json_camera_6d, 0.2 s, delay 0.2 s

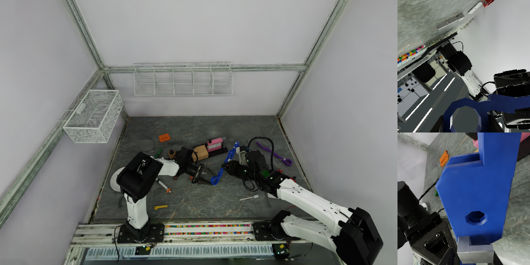R 133 169 785, -64 -3 76, 69 40 60, 33. L 68 229 783, 91 39 -14, 39 -92 -2, 42. Camera 871, 1 -64 -77
{"right": {"position": [0.133, 0.169, 0.785], "rotation": [0.325, -0.914, 0.241, 0.692, 0.404, 0.598], "gripper": 0.033}, "left": {"position": [0.068, 0.229, 0.783], "rotation": [0.142, 0.036, 0.989, 0.394, -0.919, -0.024], "gripper": 0.042}}

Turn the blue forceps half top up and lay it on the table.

{"right": {"position": [0.133, 0.168, 0.785], "rotation": [0.332, -0.912, 0.240, 0.690, 0.408, 0.598], "gripper": 0.030}, "left": {"position": [0.068, 0.229, 0.783], "rotation": [0.142, 0.036, 0.989, 0.394, -0.919, -0.024], "gripper": 0.030}}
